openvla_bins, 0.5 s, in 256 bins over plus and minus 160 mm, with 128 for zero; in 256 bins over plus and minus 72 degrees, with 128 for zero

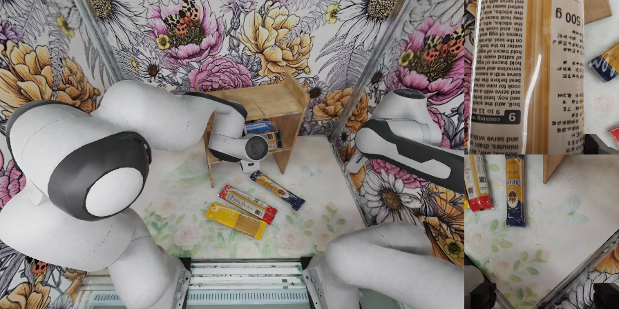R 448 25 716, -1 64 77, 67 -57 48, 78. L 39 -25 832, -11 -3 99, 22 97 5, 57. Camera 881, 0 -65 -76

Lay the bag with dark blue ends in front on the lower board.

128 128 128 128 128 128 254 128 128 128 128 128 128 153
